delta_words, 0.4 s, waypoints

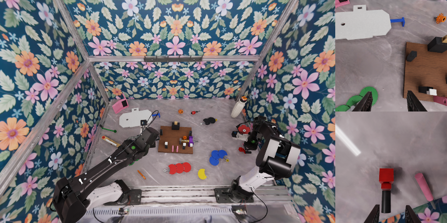R 514 820 382, 10 99 -1, 56 -5 83, 32. L -114 697 386, -1 69 73, 100 -4 6, 45. Camera 883, 0 77 64, 100 0 0

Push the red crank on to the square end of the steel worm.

R left 4 down 7 near 8 tipnear 2 ccw 1 tipleft 2 L left 83 up 9 near 6 tipnear 8 cw 3 tipleft 2 open 1
